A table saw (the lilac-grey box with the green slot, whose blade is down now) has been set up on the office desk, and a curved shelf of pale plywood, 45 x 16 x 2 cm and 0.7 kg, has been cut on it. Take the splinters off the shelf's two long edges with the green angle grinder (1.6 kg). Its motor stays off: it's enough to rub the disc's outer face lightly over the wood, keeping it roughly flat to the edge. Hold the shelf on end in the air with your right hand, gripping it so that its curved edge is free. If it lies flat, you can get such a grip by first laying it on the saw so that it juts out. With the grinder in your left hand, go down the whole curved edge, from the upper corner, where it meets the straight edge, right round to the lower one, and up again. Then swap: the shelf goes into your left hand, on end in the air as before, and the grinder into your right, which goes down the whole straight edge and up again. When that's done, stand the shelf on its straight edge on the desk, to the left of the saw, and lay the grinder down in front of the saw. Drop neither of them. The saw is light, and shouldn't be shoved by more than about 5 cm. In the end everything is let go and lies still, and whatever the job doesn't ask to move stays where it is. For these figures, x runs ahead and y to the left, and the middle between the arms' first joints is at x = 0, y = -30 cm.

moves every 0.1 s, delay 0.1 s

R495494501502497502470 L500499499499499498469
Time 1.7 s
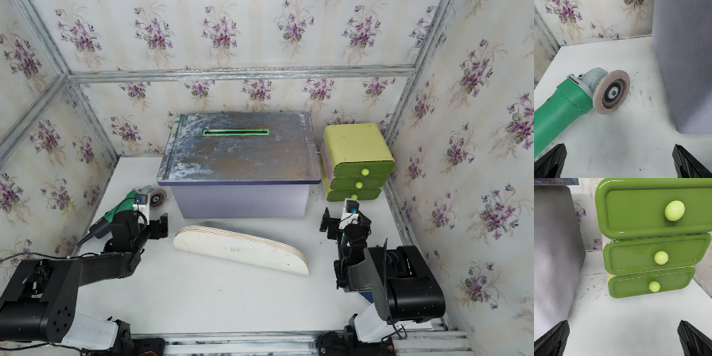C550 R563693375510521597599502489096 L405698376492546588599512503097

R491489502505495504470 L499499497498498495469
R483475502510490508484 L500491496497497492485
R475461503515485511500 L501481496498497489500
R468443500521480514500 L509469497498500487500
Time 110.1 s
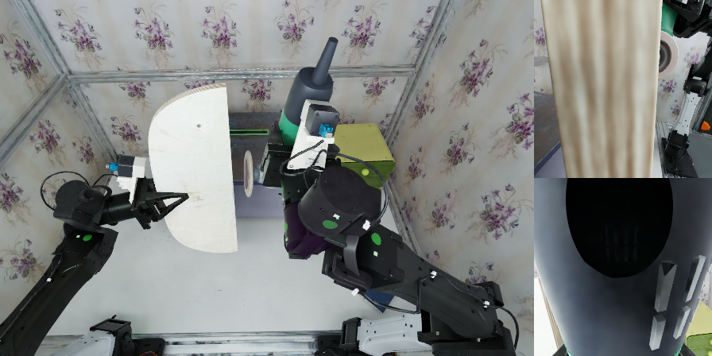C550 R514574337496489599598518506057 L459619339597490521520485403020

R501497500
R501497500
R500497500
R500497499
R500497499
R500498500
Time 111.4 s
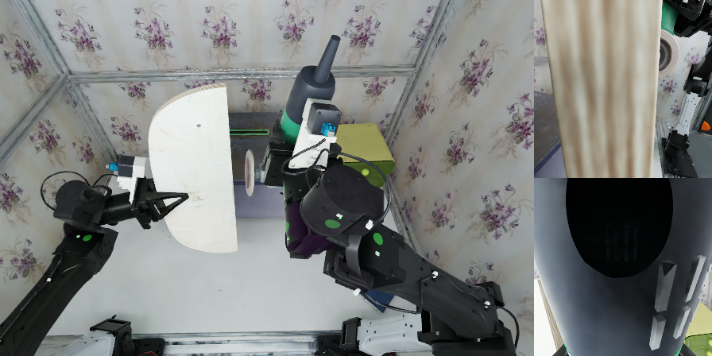C550 R514574337496488599598517506057 L459620339597491522520484403020

R472539519492506469490 L479481538492480502490
R467551524490507461490 L474476544493476502490
R467558527489508456490 L469477544492475503490
R470561526488508455490 L467480542491475504490
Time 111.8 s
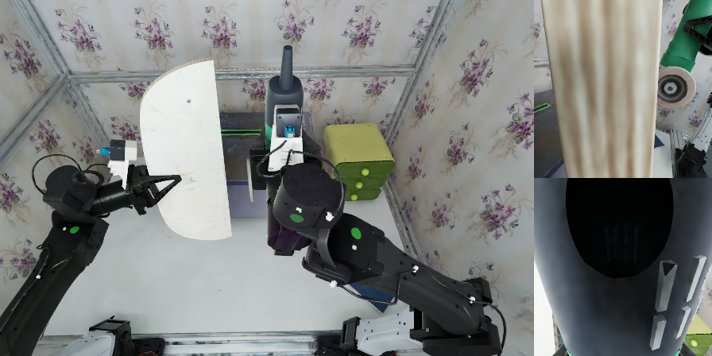C550 R508582341499494600600495501057 L453614348591493540538479410020

R475562526488507454490 L464484537490476506490
R480564525487507454490 L463486532490477507490
R484567525487505453490 L461488526490478508490
R488569525486505452490 L460490521490478508490
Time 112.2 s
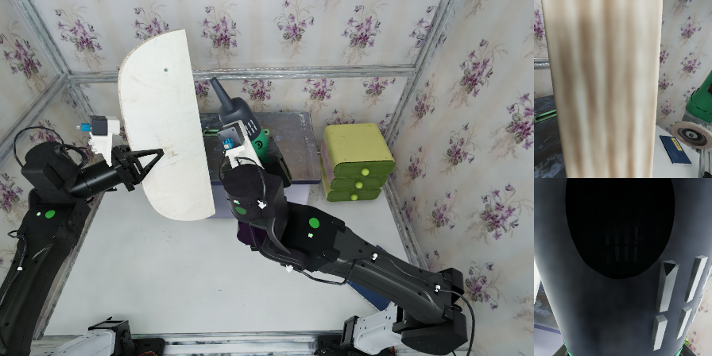C550 R497596349498505600591459504057 L441608360577502564562473427020

R491571525486503452490 L458493516489479509490
R495570524485501452490 L457495512489480510490
R499572522485499452490 L457499509487481511490
R503572519484498452490 L458502506487482511490
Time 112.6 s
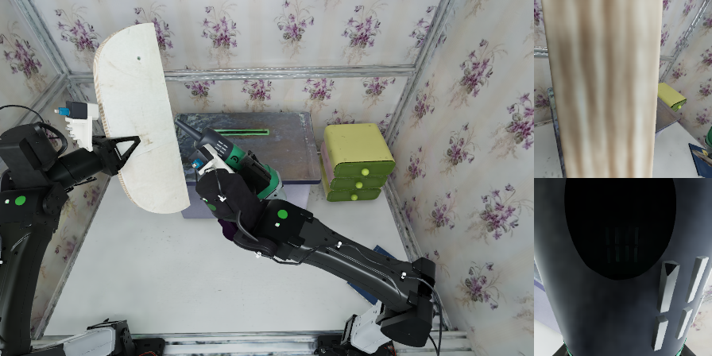C550 R487616356493522597568430521057 L426606367554518582583471451020

R509574516483496451490 L459508505485484511490
R514575514483494450490 L459514505483485511490
R521577510481492450490 L460525510480488510490
R527578508480490450490 L461534515478490509490
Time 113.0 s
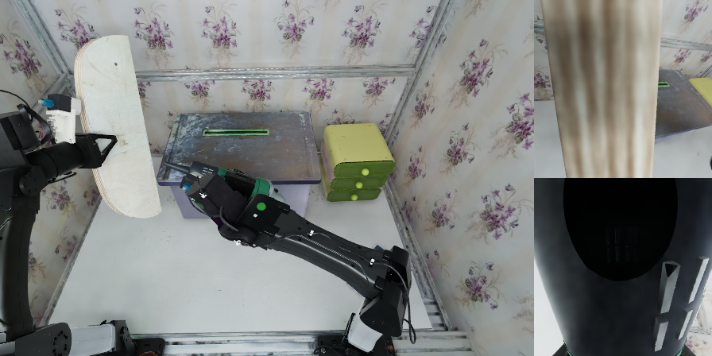C550 R480639360488546588536420548057 L410610370531539587594475478020

R534578503479489450490 L465548521474493508490
R539579498478487450490 L469558525471495507490
R545576491476486452490 L474566525470498505490
R549574486475485453490 L477570522470500504490
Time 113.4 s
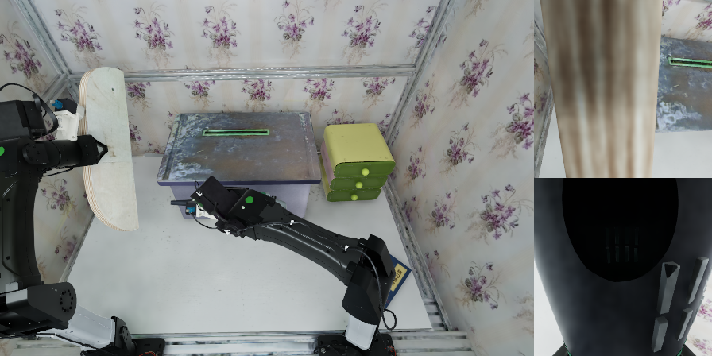C550 R479662360489571569502431572057 L397627377513566574598482498020

R554570480474485455490 L480573516470502503490
R559568475472484456490 L483573512469503502490
R564565469470483457490 L486574509470504501490
R569564464467482458490 L488576505470505501490
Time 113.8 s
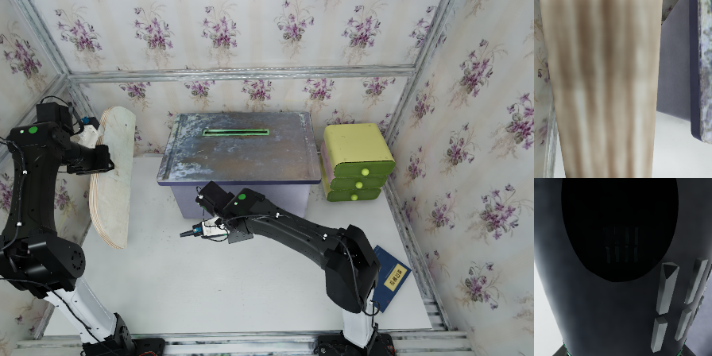C550 R481682356494589545475455586057 L388652385506588547599490506021

R572563459466483460490 L491580503471506500490
R575562454464484461490 L493581502472506500490
R574558455467487463490 L499571507480507499490
R573554456471489465490 L503560510487506498490
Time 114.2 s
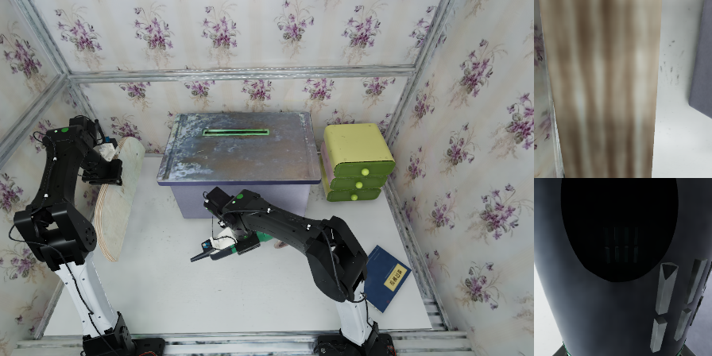C550 R484698350499598520458481589057 L381679391501598521600498506021

R571545461478492466490 L507541506493505496490
R569537465483495467490 L511531500495504495490
R567528469486496468490 L515526490493504493490
R568522471488497469490 L517525482491503492490
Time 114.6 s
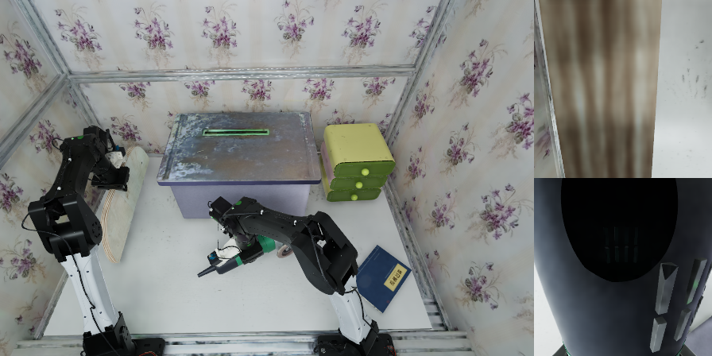C550 R486711347502600509452493587057 L378692396498598519600502504021

R569517470488497468490 L517521479490503492490
R572514468488498467490 L517515479490502492490
R573512467487498467490 L516507481491502492490
R574510466487498467490 L516504482492502492490
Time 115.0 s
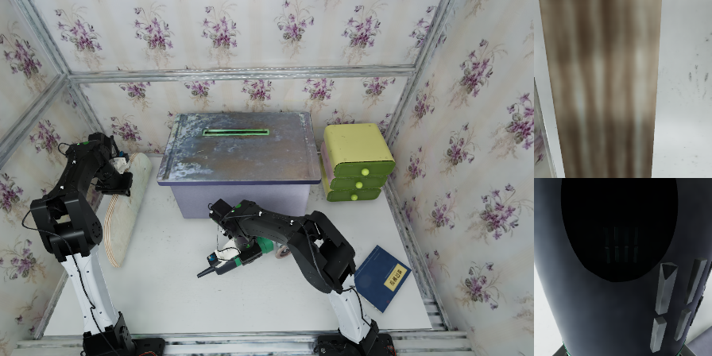C550 R485714348500600510451491587057 L379697395498599517600501503021

R576516463485498465540 L516510479490502492540
R578522460483498463540 L517516476487502491540
R581528456480498462534 L517521472485502491540
R584537449477498461500 L519528465481502490538
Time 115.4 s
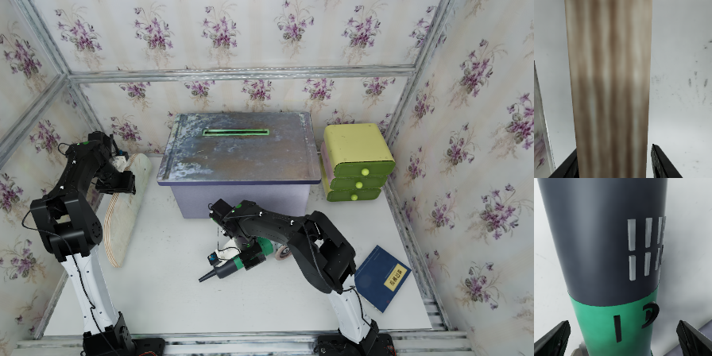C550 R485714349501599513451490587095 L378697397497598520600502503061

R585535447476498461500 L520526465482502490532
R587533444475498460500 L520524464483502490514
R587518445477498463500 L519509467489502491500
R586503445480498465500 L519491470495502493500
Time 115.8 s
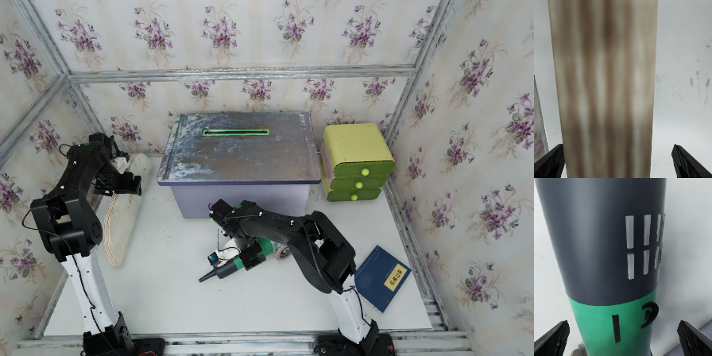C550 R485714349501599513451490587096 L378699397498598519600502503095

R585485447483499468500 L518472473501503494500
R581472450486499471500 L517463476504503495500
R578473453487499472500 L517468477503503495500
R575482455486499471500 L517480476500503495500
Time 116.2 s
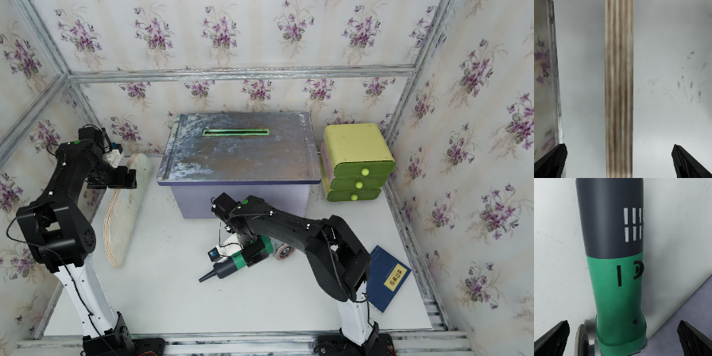C550 R487701348495598518452482586096 L378683396494594534600505504095

R572498458484499470500 L517498474495503493500
R570511460483500468500 L518511473490503492500
R571525459481500466500 L517521474487504492500
R571533459480500465500 L517527475485504491500
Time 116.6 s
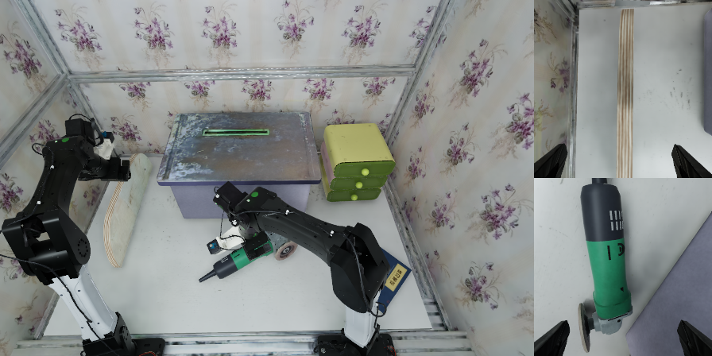C550 R487688348489596524453474584096 L378672396491589545600508505095

R571536459480500465500 L517529475485504491500
R570536459480500465500 L517528474485504491500
R570536459480500465500 L517528474485504491500
R570536459480500465500 L517527474485503491500
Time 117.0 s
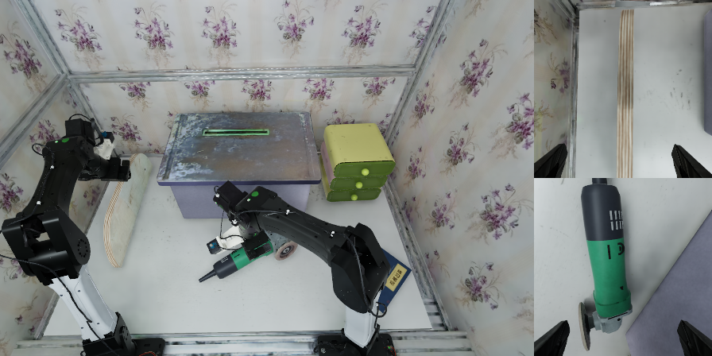C550 R487688348489597524453474585096 L379673396491589545600508504095

R568535459480500466500 L516524476486503492500
R562531461481500469500 L514519479488502493500
R552524464482500473500 L511515482490502495500
R543517468484500478500 L508512486492501496500
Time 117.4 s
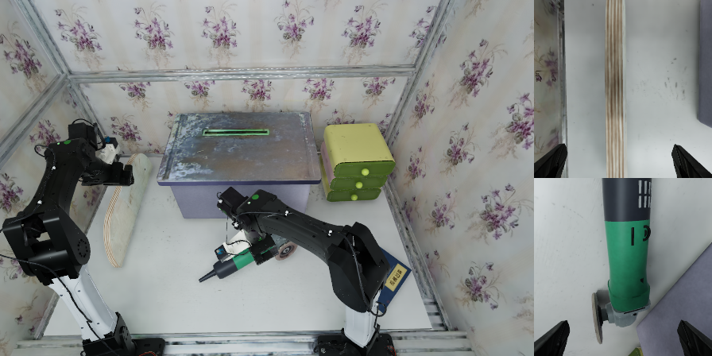C550 R494693345502598520451484586096 L381677393496592539600503502095

R534508471486500483500 L504509490494501498500
R529502475488500487500 L502505494496500499500
R524500478490500490500 L500504498
R520499481491500491500 L499502500
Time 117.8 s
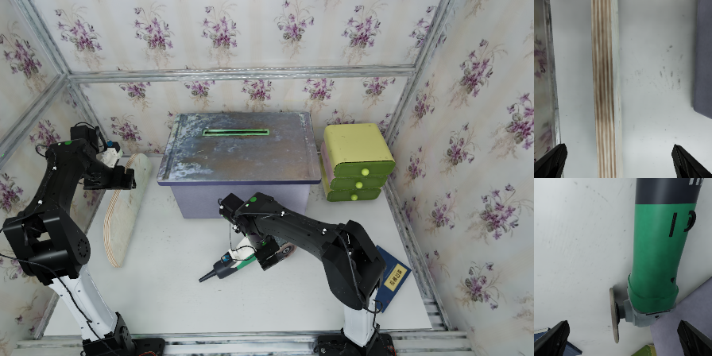C550 R500696342511598514450494586096 L383678389499594534600501501095

R516499484493500493500 L499502502
R513498488495500494500 L499501502
R509498491496500496500 L498501503
R506498494498500497500 L498501502
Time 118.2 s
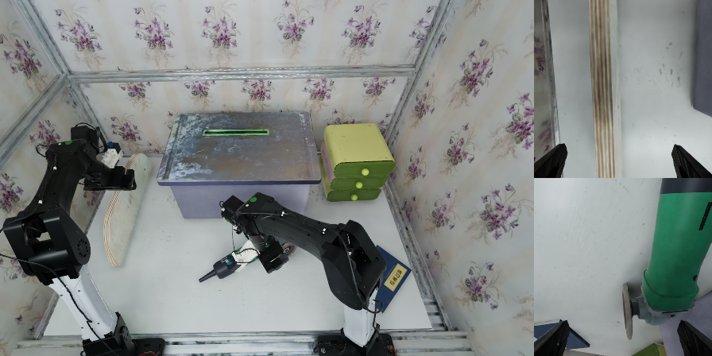C550 R503697339517598509450501586096 L383679389499594533600500501095

R503499497 L498500502
L498498502
L498498502
R498499500 L498498502
